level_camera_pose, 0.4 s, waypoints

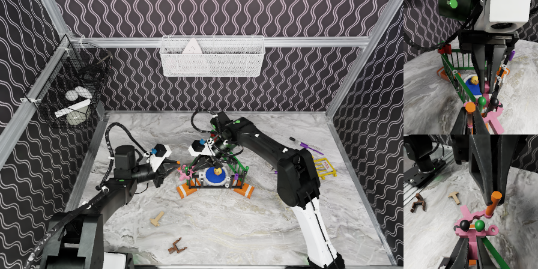R -31 742 452, -79 49 -37, -42 0 91, 9. L -95 720 449, 85 29 44, 46 -2 -89, 9. Camera 891, -1 78 63, 100 1 0
R492685363421549463458500591009 L476680362585529544546498411009

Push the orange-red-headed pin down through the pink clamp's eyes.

R492685363421549463458500591000 L480678364586527543545500411000
